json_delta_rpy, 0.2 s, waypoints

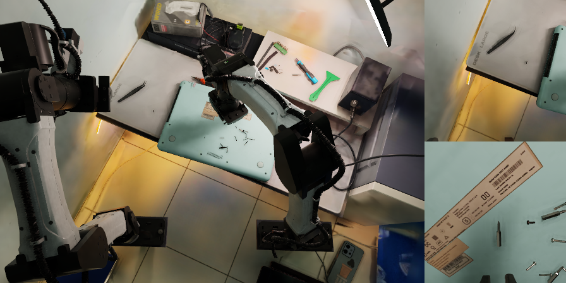R 324 -32 82, 0 0 -100, -84 -55 0, 11. L 269 275 313, 46 0 -89, 0 -100 0, 94. Camera -15 10 892, 31 0 -95, 3 -100 1

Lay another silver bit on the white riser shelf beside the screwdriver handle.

{"right": {"position": {"x": -0.1, "y": 0.0, "z": -0.1}, "grip": 0.11}, "left": {"position": {"x": 0.0, "y": -0.1, "z": 0.1}}}
